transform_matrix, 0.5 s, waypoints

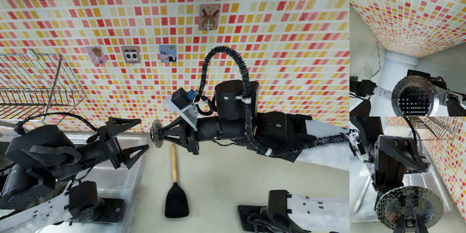R 124 43 312, 7 96 -27, 100 -7 -2, 12. L 129 110 296, 53 -85 -3, 23 11 97, 88. Camera -80 -4 565, 73 6 -68, 5 -100 -3
right matrix: 0.035 0.997 0.066 0.124 0.268 -0.073 0.961 0.043 0.963 -0.016 -0.270 0.312; gripper: 0.012
left matrix: 0.819 0.231 0.525 0.129 0.515 0.106 -0.850 0.110 -0.252 0.967 -0.032 0.296; gripper: 0.088

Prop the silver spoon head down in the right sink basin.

right matrix: 0.107 0.992 0.073 0.163 0.587 -0.123 0.800 0.063 0.802 -0.043 -0.596 0.253; gripper: 0.000
left matrix: 0.803 0.218 0.555 0.144 0.596 -0.285 -0.751 0.151 -0.006 0.933 -0.359 0.227; gripper: 0.079
